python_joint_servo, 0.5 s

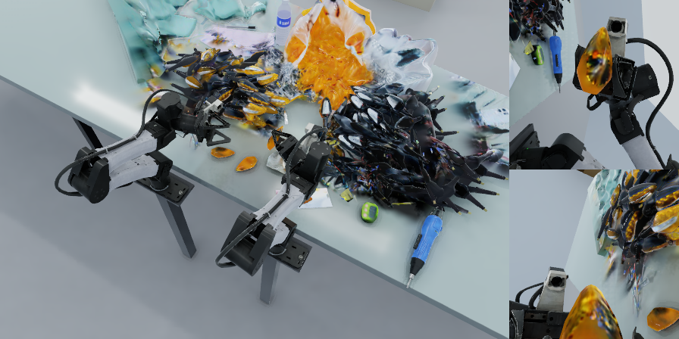R joints -6 46 22 7 -66 54, 234 -99 232, 47 87 -11, 28 -26 -92, 45. L joints -8 35 13 17 67 -79, 170 50 228, 27 -96 -2, -11 -6 99, 84. Camera -410 -376 1157, 46 26 -85, 50 -87 1
right.servo_j([-0.109, 0.798, 0.388, 0.130, -1.159, 0.941])
right.gripper.move(0.045)
left.servo_j([-0.138, 0.603, 0.227, 0.302, 1.163, -1.382])
left.gripper.move(0.084)

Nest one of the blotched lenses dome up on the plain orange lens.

right.servo_j([0.242, 1.162, 0.436, 0.688, -1.117, 1.562])
right.gripper.move(0.039)
left.servo_j([-0.161, 0.839, 0.265, 0.570, 1.213, -1.572])
